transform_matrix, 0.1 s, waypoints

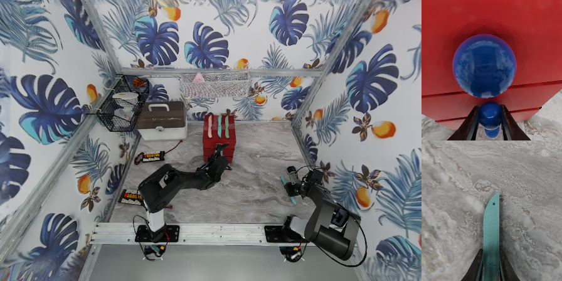R 230 -376 15, 49 10 -86, 20 -98 0, 18. L 377 12 120, 93 -13 -34, -15 -99 -2, 28. Camera -127 56 862, 63 0 -77, 0 -100 0
right matrix: 0.846 0.203 0.493 0.230 0.175 -0.979 0.103 -0.376 0.504 -0.001 -0.864 0.015; gripper: 0.018
left matrix: 0.328 -0.149 0.933 0.377 -0.072 -0.988 -0.133 0.012 0.942 -0.023 -0.335 0.120; gripper: 0.028

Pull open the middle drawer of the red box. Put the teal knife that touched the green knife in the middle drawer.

right matrix: 0.846 0.203 0.494 0.231 0.175 -0.979 0.103 -0.376 0.504 -0.001 -0.864 0.015; gripper: 0.000
left matrix: 0.322 -0.138 0.937 0.364 -0.064 -0.990 -0.124 0.012 0.944 -0.020 -0.328 0.122; gripper: 0.000
